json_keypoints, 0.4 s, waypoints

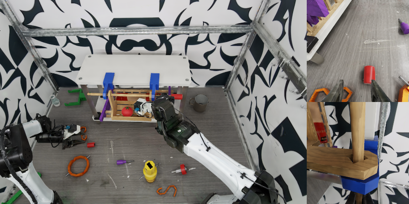R 375 -127 335, 97 -4 -25, 25 -2 97, 9. L 339 278 63, 25 -80 -54, -97 -22 -12, 43. Camera -110 -83 889, 63 0 -77, -1 -100 -1
{"right": {"points": [259.2, -122.3, 365.9, 371.5, -126.4, 321.2, 378.9, -127.0, 349.6]}, "left": {"points": [308.3, 374.2, 128.1, 308.1, 270.9, 59.3, 369.1, 284.9, 67.0]}}

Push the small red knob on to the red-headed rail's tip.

{"right": {"points": [259.2, -122.4, 365.9, 372.6, -126.7, 325.7, 377.7, -127.1, 345.0]}, "left": {"points": [296.5, 365.6, 111.5, 289.9, 258.0, 50.0, 351.5, 272.2, 51.1]}}
